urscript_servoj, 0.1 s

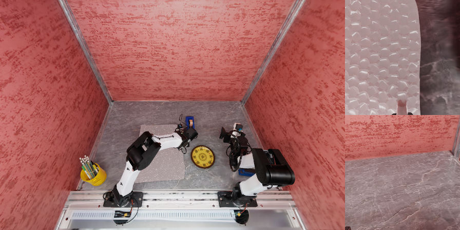R joints -3 90 15 65 2 5, 378 -333 124, 98 -10 -19, -11 -99 -4, 94. L joints -50 122 82 -32 -22 -51, 341 -10 20, 48 2 -88, 7 -100 2, 8. Camera -117 54 887, 63 -1 -78, 0 -100 1
servoj([-0.0478, 1.5758, 0.2575, 1.1265, 0.0407, 0.0791]) # right
rq_move(0) # right
servoj([-0.8730, 2.1314, 1.4396, -0.5542, -0.3870, -0.8957]) # left
rq_move(232) # left

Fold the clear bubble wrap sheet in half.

servoj([-0.8671, 2.1363, 1.4549, -0.5889, -0.3888, -0.8880]) # left
rq_move(255) # left
